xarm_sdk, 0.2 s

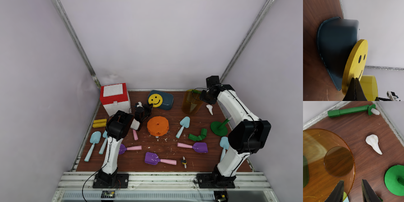R 469 -329 191, 45 -21 -87, -51 -86 -6, 27. L 521 65 67, 85 -51 -12, 10 -7 99, 2. Camera -49 63 800, 64 1 -77, 0 -100 -1
right.set_servo_cartesian([468.8, -329.4, 191.1, -175.9, -29.7, -33.0])
right.set_gripper_position(243)
left.set_servo_cartesian([521.1, 65.1, 66.8, 96.9, -0.5, 58.7])
left.set_gripper_position(21)

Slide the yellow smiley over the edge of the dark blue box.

right.set_servo_cartesian([468.8, -329.3, 191.1, -175.9, -29.7, -33.0])
left.set_servo_cartesian([521.0, 65.2, 79.8, 96.6, -0.4, 58.7])
left.set_gripper_position(15)
